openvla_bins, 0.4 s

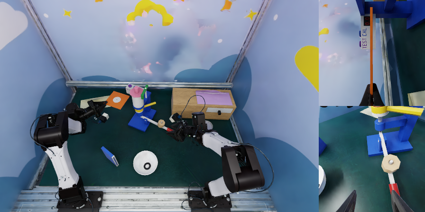R 64 135 876, -79 3 61, 48 -59 65, 53. L -326 -20 953, 74 -51 44, -2 63 78, 3. Camera 880, 2 -63 -77

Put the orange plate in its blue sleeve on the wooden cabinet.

95 130 90 117 152 119 146 128 128 128 128 128 128 0
